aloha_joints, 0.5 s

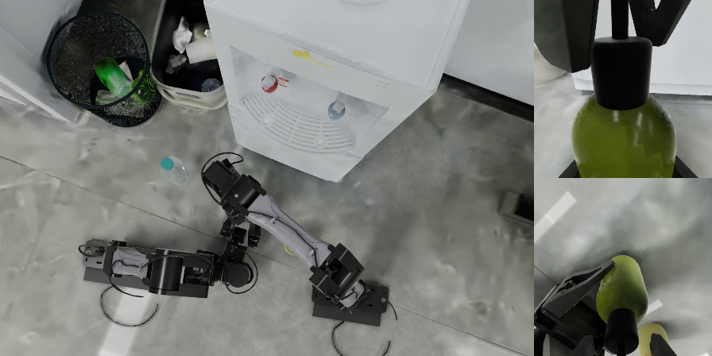R joints 58 108 97 -79 1 19, 182 -7 136, 0 -1 -100, 64 -77 1, 43. L joints -89 128 34 76 -79 -19, 178 -11 48, 99 -16 -5, -16 -99 1, 54. Camera 81 -69 1447, 13 2 -99, 15 -99 0
[-1.550, 2.230, 0.590, 1.325, -1.381, -0.327, 0.59, 1.019, 1.881, 1.690, -1.374, 0.013, 0.333, 0.47]

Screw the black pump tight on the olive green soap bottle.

[-1.550, 2.228, 0.589, 1.287, -1.371, -0.337, 0.53, 1.016, 1.881, 1.658, -1.344, 0.007, 0.329, 0.21]
